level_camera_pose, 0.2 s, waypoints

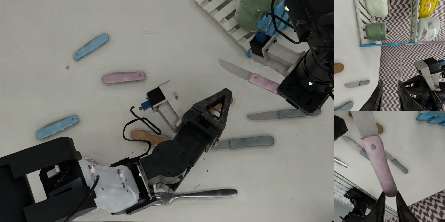R 221 695 263, 2 100 4, 64 -5 77, 20. L 97 725 272, 59 4 81, 5 -100 1, 27. Camera 853, -1 95 32, 100 1 0
R555674316502600504564495577020 L524681318559504581505400501027

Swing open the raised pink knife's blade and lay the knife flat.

R556675315502600504560495580000 L520677319555506583517401496036
